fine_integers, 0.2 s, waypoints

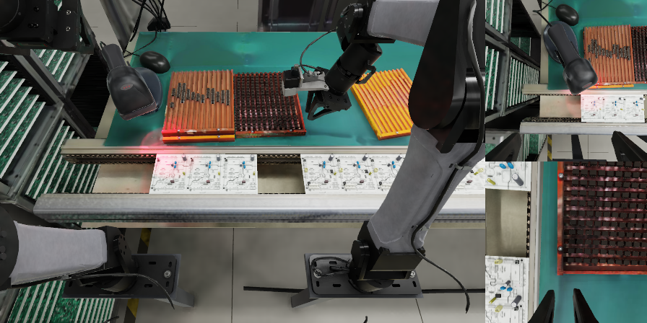R 353 -164 81, -1 35 -94, 100 5 1, 20. L 269 276 320, 49 1 -87, 1 -100 0, 92. Camera -81 1 569, 52 0 -85, 0 -100 0
35251,-16430,8134,-19693,-20801,-3633,2045,26881,27564,32025,-30346,-83,-7894,9195

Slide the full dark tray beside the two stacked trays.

35273,-19004,11975,-21066,-18929,-4343,2020,26875,27552,32037,-30348,-78,-7901,9200
